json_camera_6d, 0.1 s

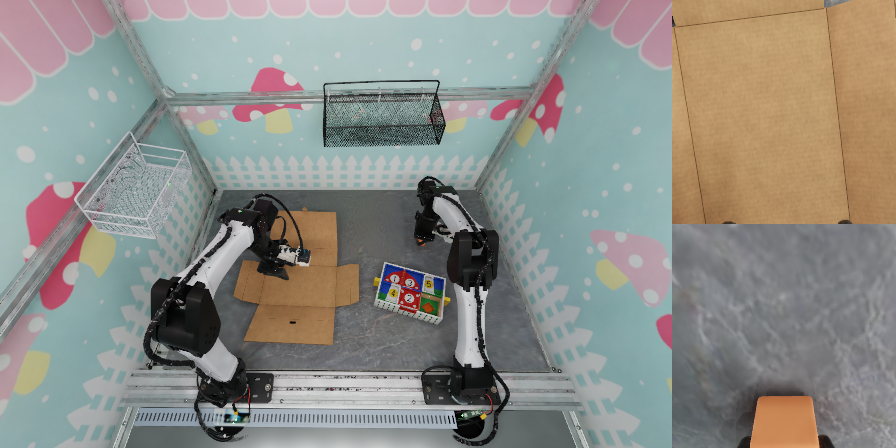R 310 58 1021, 0 59 81, -28 78 -56, 28. L -145 137 827, 37 60 71, -18 80 -57, 45. Camera 881, -1 -59 -80
{"right": {"position": [0.310, 0.058, 1.021], "rotation": [0.960, 0.225, -0.167, -0.280, 0.778, -0.562], "gripper": 0.028}, "left": {"position": [-0.145, 0.137, 0.827], "rotation": [0.910, -0.082, -0.406, -0.183, 0.798, -0.573], "gripper": 0.045}}

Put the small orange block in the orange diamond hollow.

{"right": {"position": [0.310, 0.057, 1.021], "rotation": [0.960, 0.225, -0.167, -0.280, 0.778, -0.562], "gripper": 0.018}, "left": {"position": [-0.145, 0.137, 0.827], "rotation": [0.911, -0.082, -0.405, -0.184, 0.798, -0.573], "gripper": 0.044}}
